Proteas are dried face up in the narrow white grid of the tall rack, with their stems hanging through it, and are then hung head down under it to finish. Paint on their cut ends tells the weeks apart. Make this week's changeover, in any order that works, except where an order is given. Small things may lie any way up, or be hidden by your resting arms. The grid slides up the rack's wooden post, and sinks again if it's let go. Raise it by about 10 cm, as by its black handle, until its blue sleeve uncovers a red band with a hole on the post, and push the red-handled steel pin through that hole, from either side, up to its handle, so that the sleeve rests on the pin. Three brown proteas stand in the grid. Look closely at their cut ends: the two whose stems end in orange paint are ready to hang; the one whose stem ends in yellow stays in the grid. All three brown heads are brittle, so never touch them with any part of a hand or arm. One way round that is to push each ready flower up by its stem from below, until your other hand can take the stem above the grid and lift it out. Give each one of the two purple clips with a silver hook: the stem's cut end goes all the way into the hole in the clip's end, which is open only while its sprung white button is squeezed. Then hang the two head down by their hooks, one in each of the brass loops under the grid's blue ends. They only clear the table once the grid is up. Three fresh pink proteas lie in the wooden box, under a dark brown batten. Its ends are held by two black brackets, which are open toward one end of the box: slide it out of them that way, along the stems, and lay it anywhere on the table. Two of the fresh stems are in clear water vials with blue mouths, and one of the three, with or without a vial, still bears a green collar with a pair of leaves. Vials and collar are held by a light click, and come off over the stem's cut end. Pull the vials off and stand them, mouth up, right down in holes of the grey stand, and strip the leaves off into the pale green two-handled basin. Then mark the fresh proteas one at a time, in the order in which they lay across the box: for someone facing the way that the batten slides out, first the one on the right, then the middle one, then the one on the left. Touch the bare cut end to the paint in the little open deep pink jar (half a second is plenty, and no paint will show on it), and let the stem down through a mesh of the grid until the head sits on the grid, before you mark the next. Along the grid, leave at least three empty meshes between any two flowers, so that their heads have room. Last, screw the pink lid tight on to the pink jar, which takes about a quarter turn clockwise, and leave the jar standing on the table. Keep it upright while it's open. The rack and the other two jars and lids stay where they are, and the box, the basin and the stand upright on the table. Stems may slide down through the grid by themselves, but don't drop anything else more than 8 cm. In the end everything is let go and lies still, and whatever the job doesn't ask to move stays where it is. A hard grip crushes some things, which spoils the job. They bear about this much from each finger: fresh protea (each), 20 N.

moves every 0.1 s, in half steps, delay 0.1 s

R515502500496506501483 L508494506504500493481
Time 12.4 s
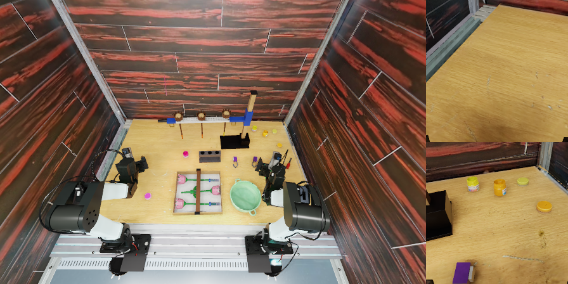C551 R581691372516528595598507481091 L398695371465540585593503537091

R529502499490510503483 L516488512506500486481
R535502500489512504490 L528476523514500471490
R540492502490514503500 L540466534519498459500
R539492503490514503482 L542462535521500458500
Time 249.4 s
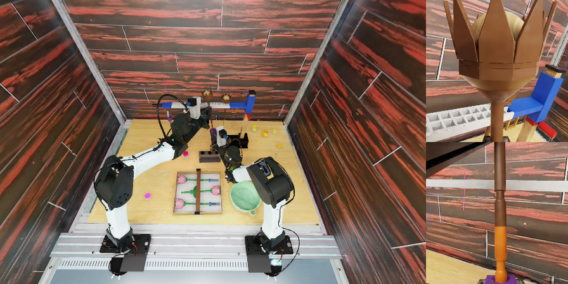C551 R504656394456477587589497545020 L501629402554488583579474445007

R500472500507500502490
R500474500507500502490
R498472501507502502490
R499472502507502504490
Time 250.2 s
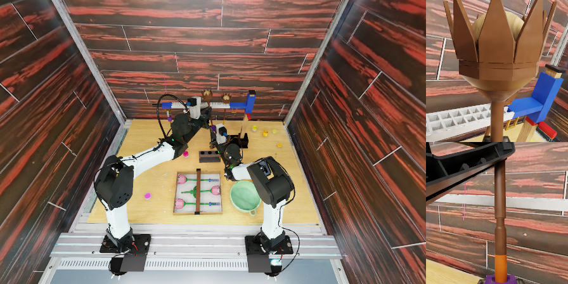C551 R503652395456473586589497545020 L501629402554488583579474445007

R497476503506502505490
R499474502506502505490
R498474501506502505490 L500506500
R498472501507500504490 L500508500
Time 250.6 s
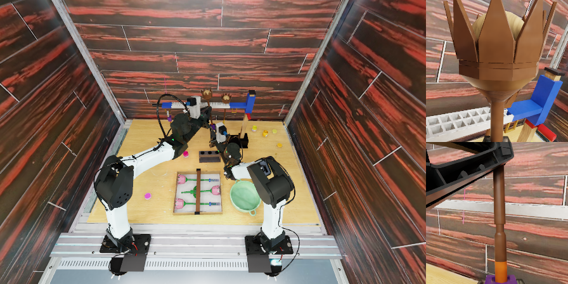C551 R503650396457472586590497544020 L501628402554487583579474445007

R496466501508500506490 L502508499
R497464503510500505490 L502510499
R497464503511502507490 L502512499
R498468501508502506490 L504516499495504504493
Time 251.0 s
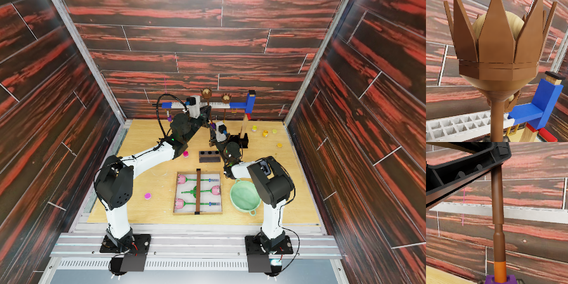C551 R503649396457472586590497544020 L500626402552485584579474445007

R498472501508502506490 L506520498495504506493
R499478498507500504490 L506522498494504506493
R499482496506500505490 L506524498494504506493
R499482496506500505490 L508524498494504506493
R499482496506500505490 L508524498494504506493
R499482496506500505490 L506524498494504506493
R499482496506500505490 L506524498494504506493
R499482496506502505490 L508524498494504506493
R499482496506502505490 L506524498494504506493
R501482498506500505490 L506524498494504506493
R501482498506502505490 L506524498494504506493
R501484498506500505490 L508524498494504506493
R499484496506500505490 L508524498494504506493
R501482498506500505490 L506524498494504506493
R499482496506500505490 L506524498494504506493
R499482496506500505490 L506524498494504506493
R499482496506500505490 L506522498494504506493
R501484496506500505490 L506524498494504506493
R501482496506500505490 L506524498494504506493
R501484498506500505490 L506524498494504506493
R501484498506500505490 L506524498494504506493
R501484496506500505490 L506524498494504506493
R499484496506500505490 L506524498494504506493
R500500500500500500490 L506522498493504504493
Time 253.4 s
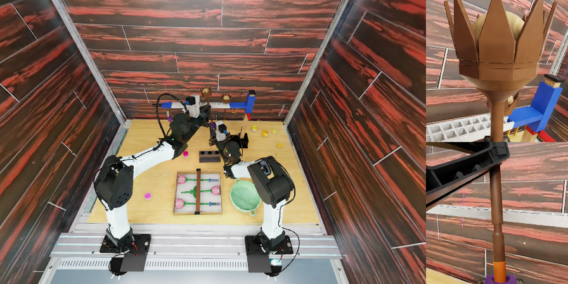C551 R503648396457471586590497544020 L500626402553484583579474445007

L506522498493502504493
L506520498495502504493
R499496498 L505518496495502504493
R501494498 L507516496495502504493
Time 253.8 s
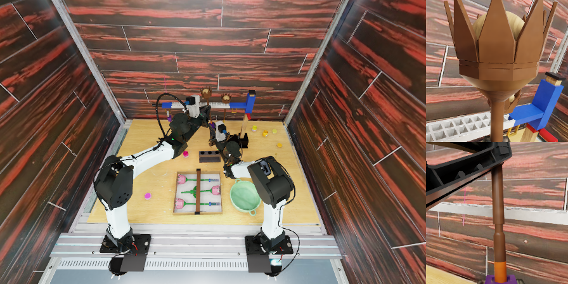C551 R502649396456472586589497545020 L500626402553485584579474445007

R501494498 L507516496495502504493
R502494499502502501509 L504510499498502501493
R502494499 L500500500500500500493
R502492499502500501517
R502494499502500501516
R502494499502502501509
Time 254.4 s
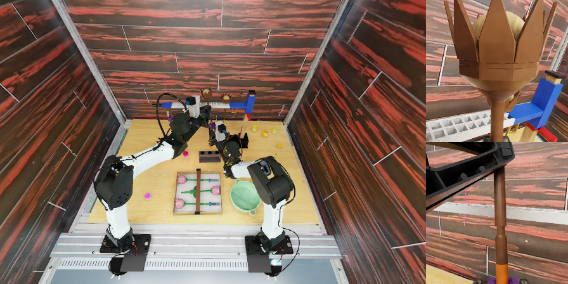C551 R502648396456472585589497545035 L501629402555489583579474444007

R501500498 L494482502506496494493
R509510481 L492474502508494493493
R514516464 L492474502508494493493
R527526439499500498505 L490474503508494493493
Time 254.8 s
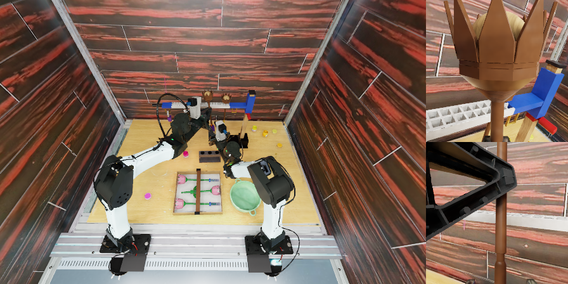C551 R503649395456470585589497545035 L501630402555490583579474444007

R537522424501500498505 L490474503508494493493
R531492417510494486500 L492474502508494493493
R524462420520488475500 L492474502508494493493
R508446424531482463500 L489480499505496494493
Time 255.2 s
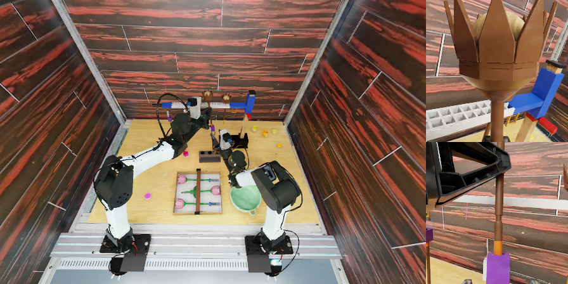C551 R508649384454471584588492546039 L501630402555490583579474444007

R495452428535478452500 L486486496501500496493
R485486444530478449500 L478508484484508501493
R478514456522480449500 L470526471466516506493
R478532469514484458500 L462532457452522506493
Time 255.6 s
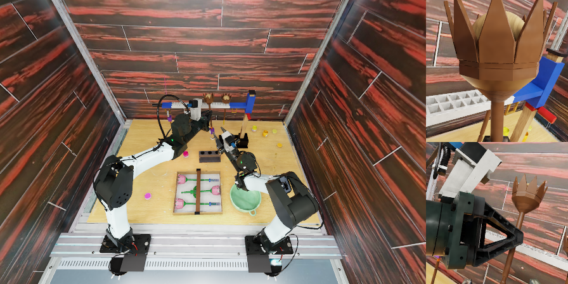C551 R508636374441462571580467549039 L502636400560501580577472443007

R480538477508488464500 L452532454443524505493
R482534476511486467500 L454538453438524502493
R484530476516486464500 L460550452432524502493
R480530468527482458500 L471544459435522501493
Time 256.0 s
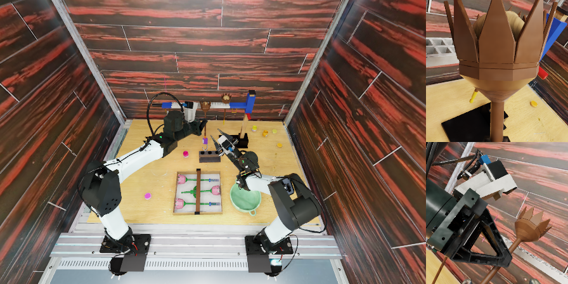C551 R506637371431465563571451550039 L495645393569527568571458444007

R472532463537478451500 L476524463443518499493
R468536457545474449500 L484496474461512495493
R466540456551470449500 L488490483471508494493
R468544457556470451500 L487496485471506494493
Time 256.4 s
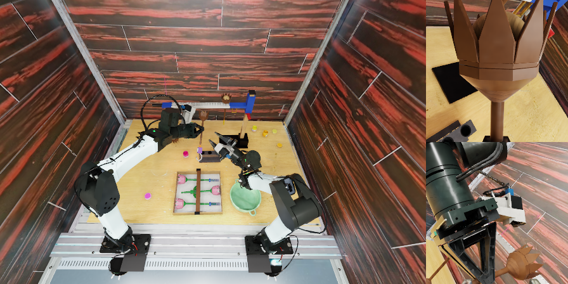C551 R503639366418469548553427543039 L493650387574544552567444452007

R471550459559468453500 L484498490467504495493
R476552455560468457500 L483500491454504493493
R483548453561468460500 L484508488439506493493
R490542453553470467500 L487510485429506493493
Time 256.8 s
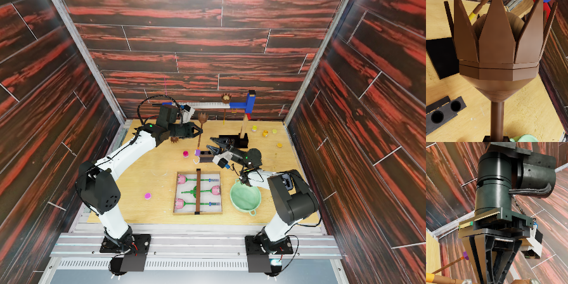C551 R499643360407475526531408523039 L491650384577551539564434461007

R493540458546474471500 L489512478422506492493
R496534468533480479500 L493510477427504493493
R497532478522486483500 L495506476433502493493
R499530490509492489500 L496504480446500494493
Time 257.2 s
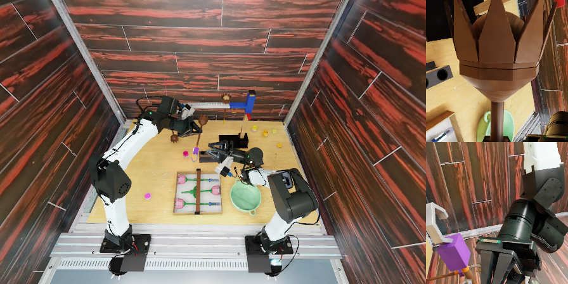C551 R499644354402481510520402504039 L491650382579558518561422483007

R499528498501496491500 L494502487459498496493
R501524504496498495500 L491504492472498498493
R500524506493500496500 L492502500485498498493
R500522508491500497500 L491502505491496499493
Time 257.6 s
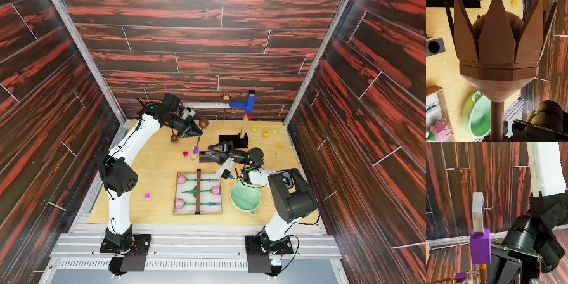C551 R499645353402482507518402499039 L491650379580559508560420496007

R500524508491500497500 L493502511495496497493
R499524511490502495500 L494500514
R499524511488502495500 L494500514
R499524511488502495500 L492500515
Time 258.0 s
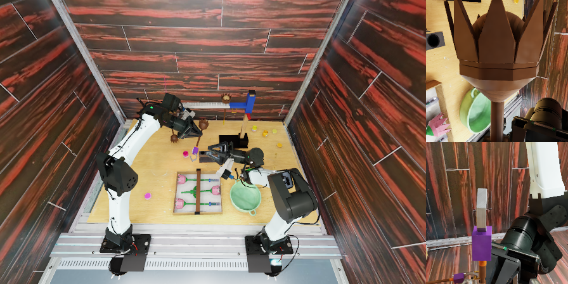C551 R499645352402482507518402498039 L492650379580559507560420497007

R501524510488502495500 L492500515
R501524510488502495500 L492500515
R499524511486502496500 L492500515
R499524511486502496500 L494500514
R499524511486502496500 L496500514
R501524510486502496500 L497500511
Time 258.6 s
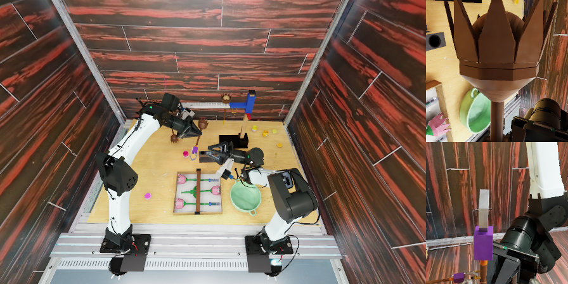C551 R499645352402482507518402498039 L490650379580559507559420499007

R499524511486502496500 L500498508
R499524511486502496500 L500498508
R501524510486502496500 L500498506
R499524511486502496500 L500498508
R499524511486502496500 L500498508
R499524511486502496500 L500498508
R499524511486502496500 L500498508
R501524510486502496500 L500498508
R501522510489502497500 L500498508
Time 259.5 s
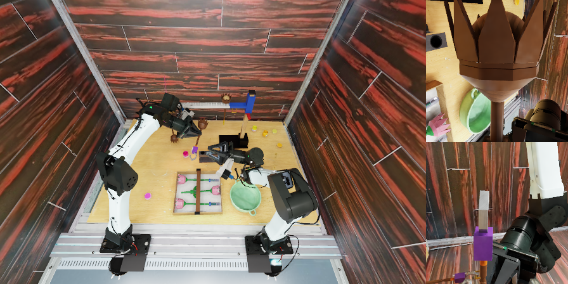C551 R499645353402482507518402500039 L491650380580559507559419499007

R500518508491502497500 L500498506
R500516506491502499500 L499498504
R500516506493502498500 L501496504
R502514506493502498500 L501496504
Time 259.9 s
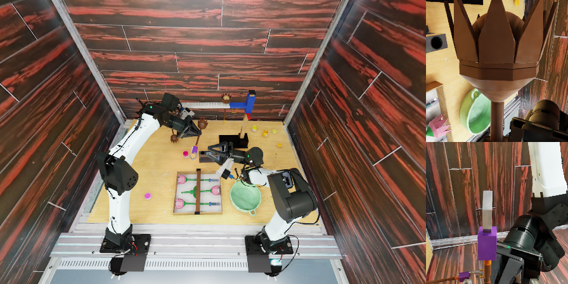C551 R499646353402483507517401501039 L490650380580559507559419499007

R502514506493502498500 L501496502
R502514506493502498500 L501498502
R502512506
R501512504
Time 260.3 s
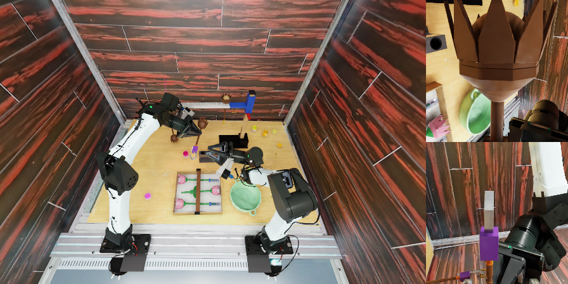C551 R499646353402483507517401502039 L490650380581559508559419499007

R501512504
R501510504
R501510502
R501510504
R501512504
R501512504495500497500
R501512504
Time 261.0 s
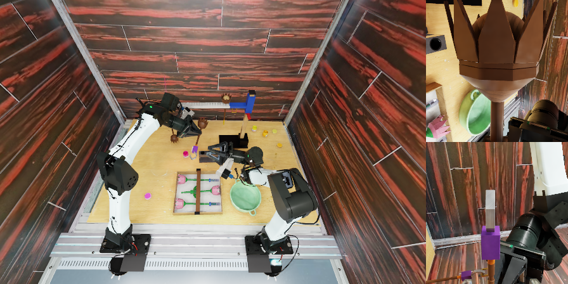C551 R499646353402484508517401502039 L491650380581559508559419498007

R501512504
R499510502
R499510502
R501508502
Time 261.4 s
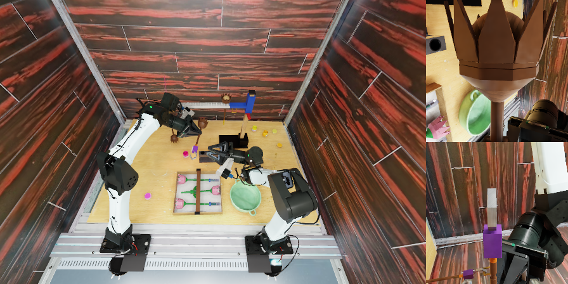C551 R499647354402484508516401503039 L491650380581559508559419498007

R501508502
R500506500
R498506501
R498506501
R498506501
R500506500
R500506500
R500506500
R500506500
R500506500
R500504500
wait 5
R487500498
R474498496500496500500
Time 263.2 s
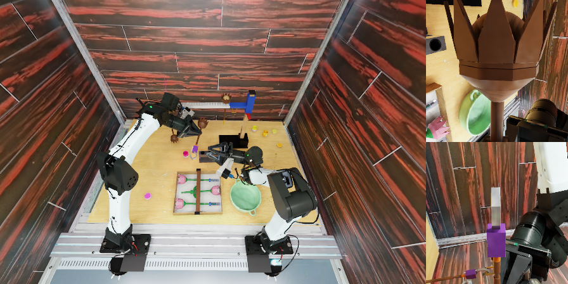C551 R499648354401485508515401504039 L491650380581559508559419498007

R457494496
R449490499501496502500
R451490503
R468494506
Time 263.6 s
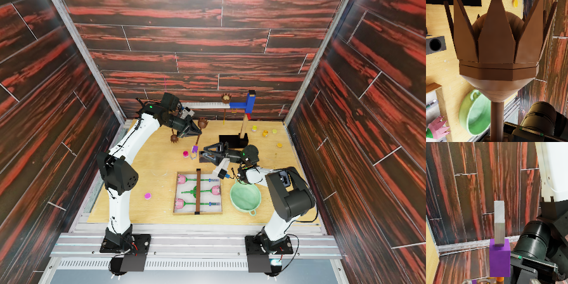C551 R493648353401485504515401505039 L491650380581559508559419498007

R475494508
R477492507
R473490508
R473490506
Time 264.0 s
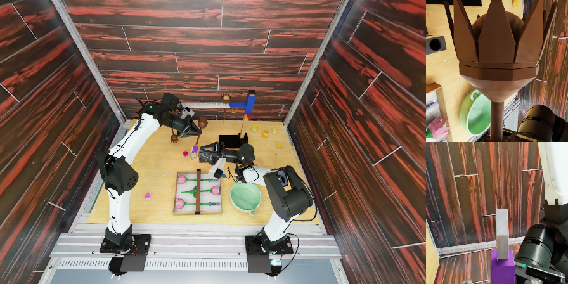C551 R489647353401485504515401505039 L491650380581559508559419498007

R479492506
R481492506
R479492506
R479492506
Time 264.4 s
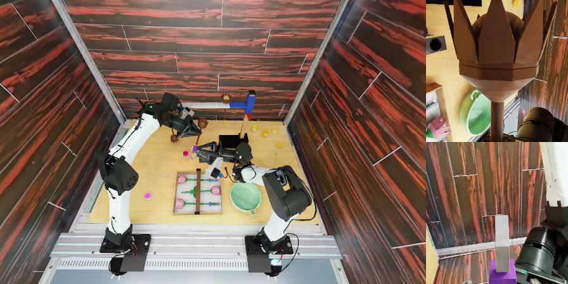C551 R487647353401485504515401505039 L491650380581559508559419498007

R485492505
R490494503
R492492502
R492492502
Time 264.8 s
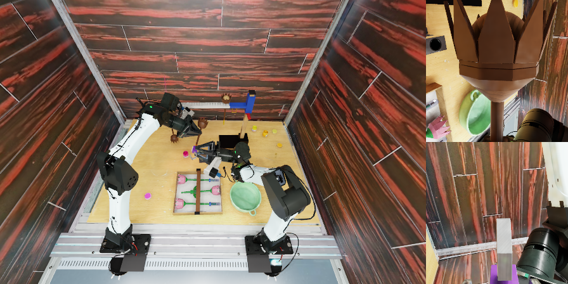C551 R486647354401486505515401506039 L491650380581559508559419498007

R492492502
R492492502
R492490502
R492490502
R494490500
R494492500
R494492500
R494492500
R494492500
R494492500
R494492500
R496492501
